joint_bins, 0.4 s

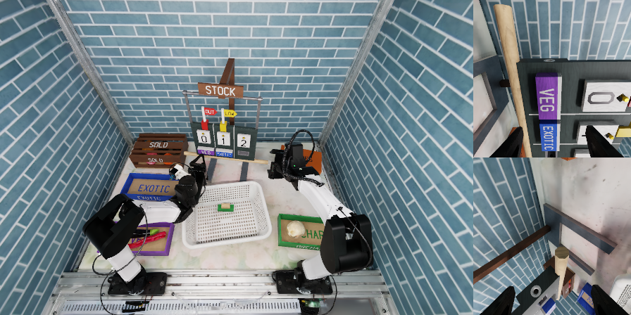R joints 8 86 64 -17 -11 102, 429 -209 206, 73 31 -61, -67 11 -74, 76. L joints -37 100 42 58 -30 -90, 422 89 218, 99 -13 1, -1 1 100, 64. Camera -126 -51 893, 64 -1 -76, -1 -100 1

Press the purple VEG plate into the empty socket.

129 132 129 132 129 129 209 130 131 131 129 130 129 176
